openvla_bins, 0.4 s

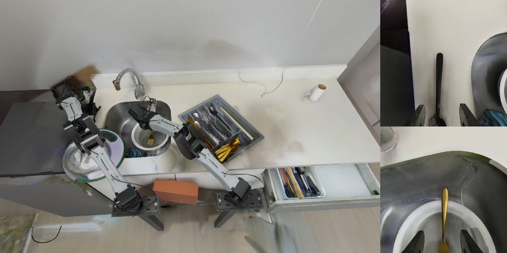R -218 -60 1142, 1 -25 97, 98 19 4, 42. L -542 -91 1097, 4 3 100, 100 3 -4, 40. Camera 1122, 0 -55 -84

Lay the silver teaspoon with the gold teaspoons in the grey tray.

127 137 142 127 129 127 116 128 128 128 128 129 126 110
